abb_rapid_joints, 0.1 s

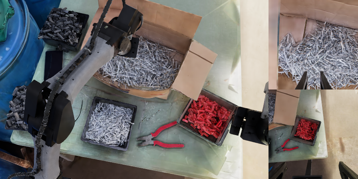R joints -13 77 98 -84 -5 -11, 273 -276 316, 45 -1 -89, -1 -100 0, 93. L joints -17 121 109 -53 -9 -17, 497 111 153, 45 3 -89, 5 -100 -1, 24. Camera 51 -32 896, 37 9 -92, 24 -97 0
T_ROB_R: MoveAbsJ [-12.7,77.2,97.6,-84.2,-5.1,-10.8], vmax, fine, tool0;
T_ROB_R: g_MoveTo 93.0;
T_ROB_L: MoveAbsJ [-16.8,120.6,109.0,-52.7,-9.0,-17.1], vmax, fine, tool0;
T_ROB_L: g_MoveTo 23.6;

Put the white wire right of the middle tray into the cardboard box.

T_ROB_R: g_MoveTo 93.2;
T_ROB_L: MoveAbsJ [-11.1,109.8,102.5,-57.8,-6.4,-11.1], vmax, fine, tool0;
T_ROB_L: g_MoveTo 23.9;
